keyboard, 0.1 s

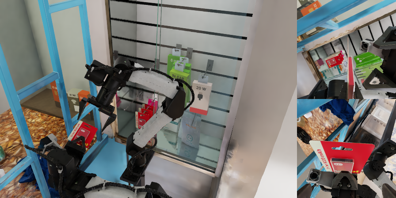R -213 540 700, -48 79 -37, 87 48 -11, 93. L -245 581 652, 15 -3 99, 42 -90 -9, 7. Camera 847, 0 53 85, 100 0 0

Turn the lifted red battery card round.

L> d2 r2 x7
